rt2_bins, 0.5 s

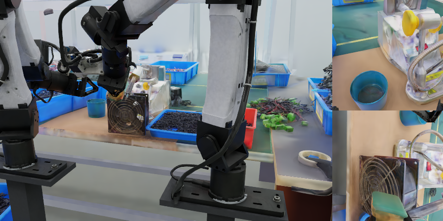R 229 96 141, 63 32 -71, 74 5 67, 22. L 347 263 114, 89 -33 -32, -34 -94 1, 92. Camera -499 -256 313, 92 26 -28, 27 -96 0

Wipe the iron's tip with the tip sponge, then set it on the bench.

0 128 128 128 128 128 128 255 128 128 128 128 128 128 1
